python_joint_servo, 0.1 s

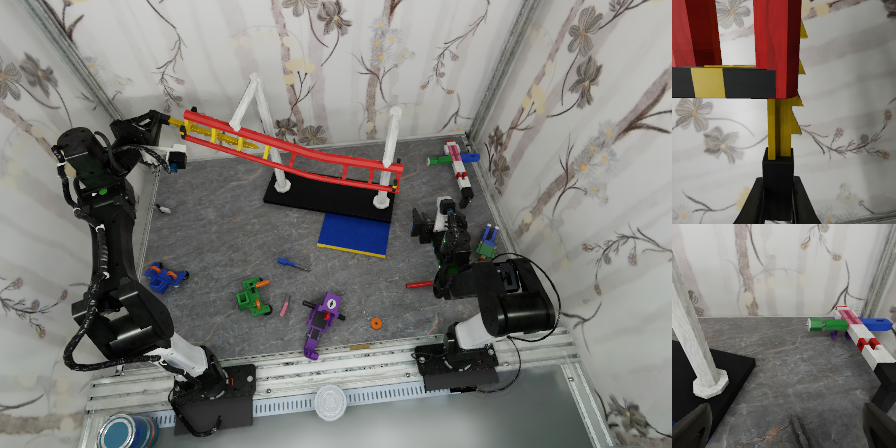R joints 0 86 13 64 1 0, 368 -310 128, 99 -2 -17, -2 -100 2, 97. L joints 18 96 90 4 42 104, 502 346 416, 91 -41 -5, 6 24 -97, 19. Camera -129 -4 961, 50 -3 -86, -10 -99 -2
right.servo_j([-0.006, 1.494, 0.233, 1.118, 0.009, 0.002])
right.gripper.move(0.097)
left.servo_j([0.306, 1.669, 1.571, 0.065, 0.728, 1.812])
left.gripper.move(0.019)

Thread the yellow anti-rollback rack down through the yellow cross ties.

left.servo_j([0.272, 1.644, 1.524, 0.075, 0.746, 1.816])
left.gripper.move(0.004)
